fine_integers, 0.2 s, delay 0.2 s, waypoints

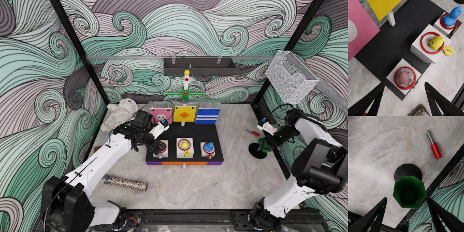R 329 -448 106, 13 10 -99, 50 -87 -2, 84. L 307 133 166, 34 -41 -85, -76 -65 1, 80. Camera -55 59 792, 65 0 -76, 0 -100 0
32927,-44784,10643,-29642,-7921,-2412,8388,30695,13337,16639,25492,-11786,7242,7977

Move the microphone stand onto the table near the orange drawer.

33744,-44554,9410,-29819,-7931,-2611,8430,30698,13339,16551,25478,-11890,7336,8030
